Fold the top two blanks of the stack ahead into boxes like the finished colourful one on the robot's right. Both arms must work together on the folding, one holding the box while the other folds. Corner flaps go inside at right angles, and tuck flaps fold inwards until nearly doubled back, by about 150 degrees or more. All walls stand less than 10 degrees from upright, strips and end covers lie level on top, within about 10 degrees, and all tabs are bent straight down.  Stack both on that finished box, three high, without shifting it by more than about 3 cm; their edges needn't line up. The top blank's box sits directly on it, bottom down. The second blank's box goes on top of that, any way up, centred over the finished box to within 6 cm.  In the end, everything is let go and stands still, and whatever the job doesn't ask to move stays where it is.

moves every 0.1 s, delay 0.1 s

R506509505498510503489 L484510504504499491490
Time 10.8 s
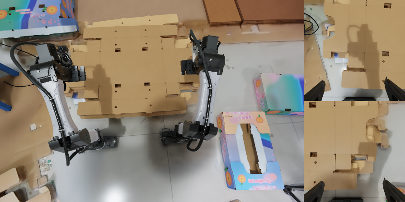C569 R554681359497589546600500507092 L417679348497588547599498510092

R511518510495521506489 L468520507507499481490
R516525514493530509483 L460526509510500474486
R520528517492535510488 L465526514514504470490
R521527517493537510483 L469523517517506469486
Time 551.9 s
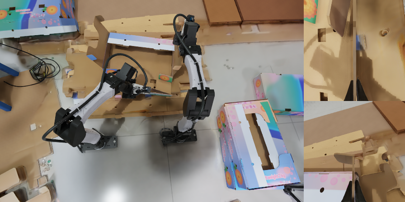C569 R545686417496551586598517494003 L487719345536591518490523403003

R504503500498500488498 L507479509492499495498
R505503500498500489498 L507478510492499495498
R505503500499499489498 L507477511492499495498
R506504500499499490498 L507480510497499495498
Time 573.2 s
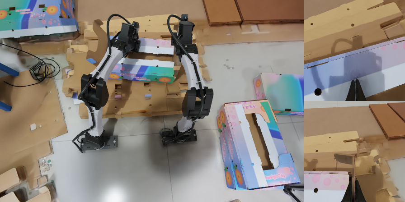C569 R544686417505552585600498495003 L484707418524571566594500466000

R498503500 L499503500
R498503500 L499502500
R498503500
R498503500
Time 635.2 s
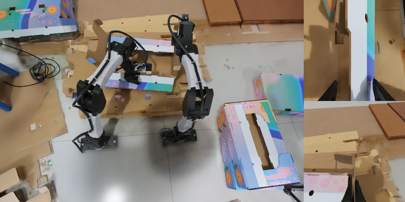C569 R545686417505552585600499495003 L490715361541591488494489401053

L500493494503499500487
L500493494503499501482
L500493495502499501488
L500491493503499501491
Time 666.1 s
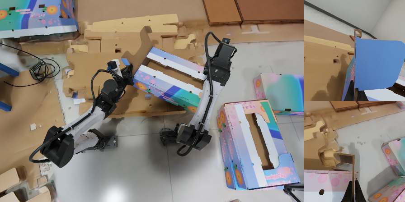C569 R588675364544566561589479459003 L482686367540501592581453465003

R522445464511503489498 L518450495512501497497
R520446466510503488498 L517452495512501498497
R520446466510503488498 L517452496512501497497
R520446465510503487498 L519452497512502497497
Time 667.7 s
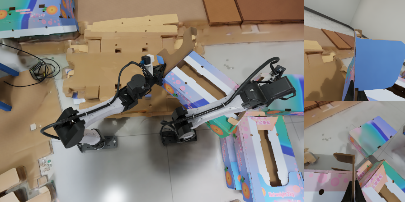C569 R624665323561564548572482433003 L523673360566498575567454441003

R512458465498504482498 L524471491507503495498
R512458466497504482498 L524471491507503495498
R512458464496504482498 L526471489507503495498
R511458466496504482498 L524472489506503495498
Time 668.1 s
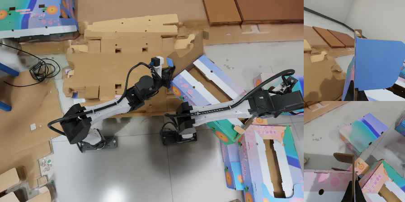C569 R632665312564563543566482427003 L534673356571498570562455436003

R511459465495504482498 L525474488506503495498
R512460463494504482498 L527474488505503494498
R512460465494504483498 L526474489505503494498
R513461464492504483498 L528476488505503494498
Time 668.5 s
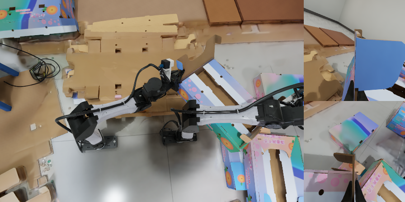C569 R638665301569561539561482423003 L545672352576497565557456431003

R514462463492505484498 L530476487504504494498
R512463464491505484498 L529476487504504495498
R513465463490505485498 L531477486504504495498
R515465462490506486498 L533477486503504494498
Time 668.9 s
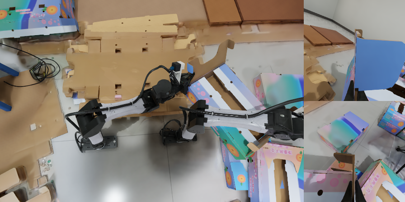C569 R646664290572560535555481419003 L556672347580496560552456427003

R514466463489505486498 L532479486503504495498
R514467464489506487498 L533480487503505495498
R515467463488506487498 L535478486503505494498
R514467464488506487498 L534480486502505494497
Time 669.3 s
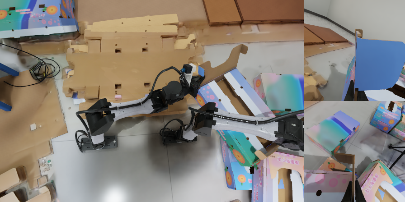C569 R653664280575559529549479415003 L567672343584496554547457423003

R514468464487506488498 L534480484502505494497
R514469462487506488498 L535480482502505494497
R513470463487506488498 L533481482503505494497
R513472460487506489498 L537484474501506493497
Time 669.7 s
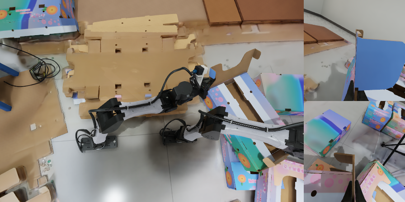C569 R661665270578558523543477413003 L579672342587496550544458420003

R512472460487506490498 L539485465499507493497
R511471461487506490498 L539486460498507493497
R503469470487504490498 L529486462497506492497
R500467474487504490498 L525486462496506492497
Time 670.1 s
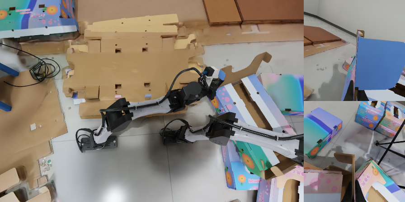C569 R669667260580557519539475411003 L588672340588495547542462417004

R499467477488503491498 L523485463495506492497
R499467477488503491498 L523484463495506491497
R498466479489503491498 L521485464495505491497
R495466482489503491498 L519485465495505492497
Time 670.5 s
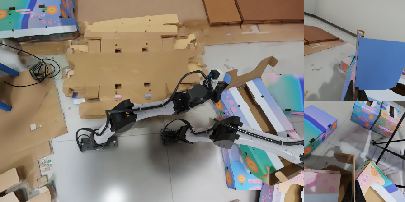C569 R672668255581557516537473411003 L593673336589495545540463416004

R494466483489503491498 L517485466495505492497
R494466483489503491498 L516485465494505492496
R494467483490502492498 L517487464494505492496
R494467483490502492498 L517487464494505492496
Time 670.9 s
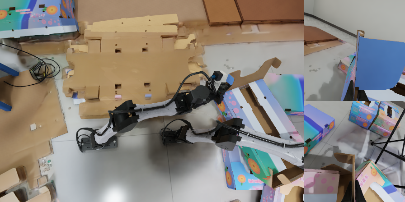C569 R674668252581557515536471411003 L596673335590495544539463416004

R493466485490502492498 L515487465494505492496
R490465488490502492498 L512486467494504492496
R489464491491502491498 L510486469494504492496
R488465492491502491498 L509485470495504492496
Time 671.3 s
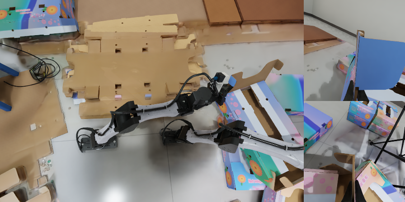C569 R676668250581557514536471411003 L598673333590495544539463416004

R487466493491502492498 L509486470495504492496
R487466493491502492498 L509486470495504492496
R487466494492502493498 L509486470495504492496
R488467495492501493498 L509486471494504492496
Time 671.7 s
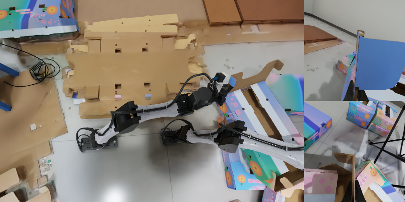C569 R676668249581557513535470411003 L598673333590495543539463416004

R489470498493501493498 L508486473495503492496
R493479502496500495498 L507487477495502492496
R497488506499498497498 L505489482496501493496
R501497506 L505491485496500494497
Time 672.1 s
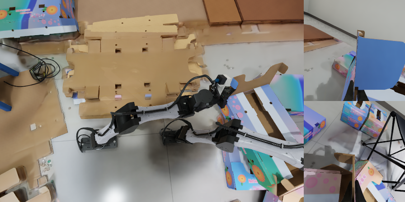C569 R672661247584553506530461413003 L599672329591494540535461415004

R503501505502497499498 L504491486496500495497
R504502505502497500498 L504492486496500495496
R503502505502497500498 L504491486496500495496
R503502505502498500498 L504491486497500495496
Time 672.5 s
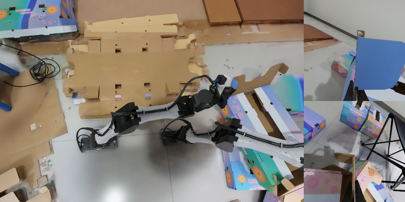C569 R672659247585552505530460413003 L599672329591494540535460415004

R504505504 L504491486497500495497
R504505504 L504491487497500495497
R504505503 L504491487497500495497
R504505503 L504491486497500495497
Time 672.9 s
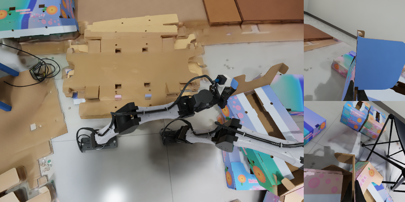C569 R672659247585552506530461413003 L599672329591494540535460415004

R504505503 L504491486497500495497
R503505502 L504491486497500495497
R503505501 L504491486497500495497
R503505500 L504491486497500495497
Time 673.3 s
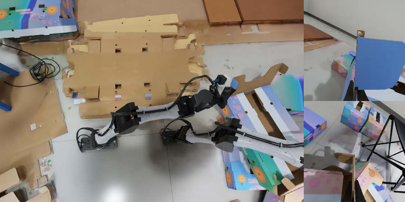C569 R672659248585552507531461413003 L599672329591494540535460415004

R501505502 L503491489497500495497
R500505503 L502491491497500495497
R497504505 L500491494497500495497
R494502508 L499490496497501494497
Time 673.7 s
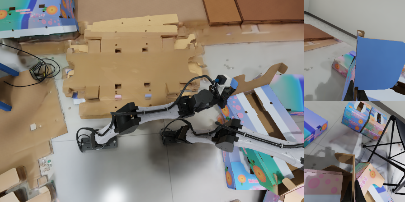C569 R673660248585552509532462413003 L599672329591494541535460416004

R489498513 L497489500497501494497
R486495517 L495489504497501494497
R483492521 L492487508498501494497
R481490522 L489485512498501494497
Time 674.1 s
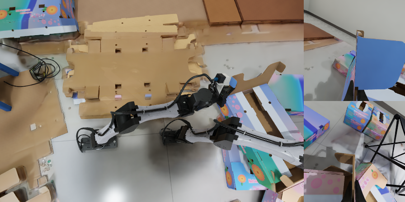C569 R672662251585552510533463413003 L598673331591495541535459416003

R481488523498502500498 L486481517499500494497
R480487523497502499498 L483478522500500495497
R479486522497502499498 L480474526502499495497
R479485520496503499498 L478471528503497495497
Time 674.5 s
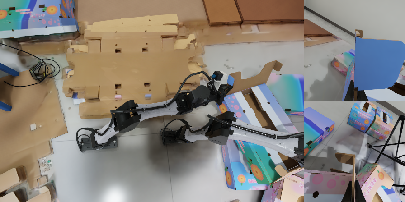C569 R669662259584553511534465412003 L598675334593496537532454417003

R481484515495503498498 L478469525504496495497
R482482515495502498498 L477465526505495495497
R482480514496502497498 L477461525506495495497
R483479514496501497498 L477459524507494494497
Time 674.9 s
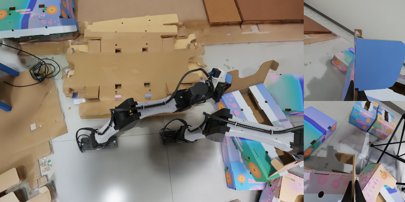C569 R667662263583555510533466412003 L597677337593498536530452418003

R483478514496501496498 L477457523507494494497
R483478513496501496498 L477457523508494494497
R482478514496501496498 L476456523508494494497
R482477514496501496498 L476455523508494493497
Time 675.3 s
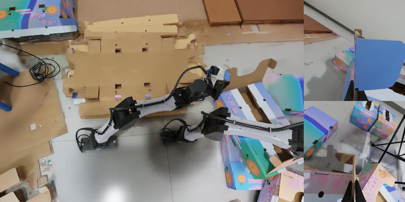C569 R666662265583555510533466412003 L596678340594499535530452418003

R483477512496501496498 L477455521508494494497
R485478509495501496498 L478456518508494494497
R486479506495501495498 L480457515508494494497
R486479505495501495498 L481457514508494493497
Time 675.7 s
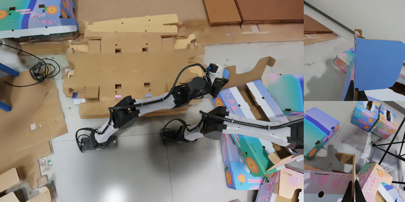C569 R665662267582556510533467412003 L595677342594499535531452418003

R486479505495501495498 L481457514508494493497
R487479505495501495498 L481457514508494493497
R489482504496501496498 L482460513507494494497
R493489501496501498498 L486470511506495495497
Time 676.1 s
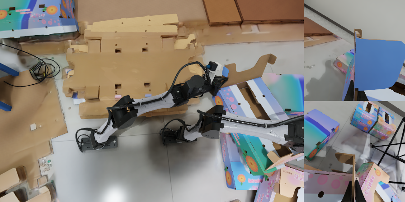C569 R663658269584553510533465412003 L593672343593496536530453417003

R498498496497502500498 L492483507504496497497
R502505493498502501498 L496493506502496498497
R503507493498502502498 L497497506501497499497
R503507493498502502498 L498498505501497499497
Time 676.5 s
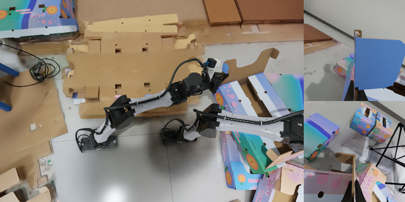C569 R661654271586551510532463413003 L591667344593492537530455416003

R503506494498502502498 L498499505
R503506495 L498500504
R503505496 L499502504
R503505496 L499502503
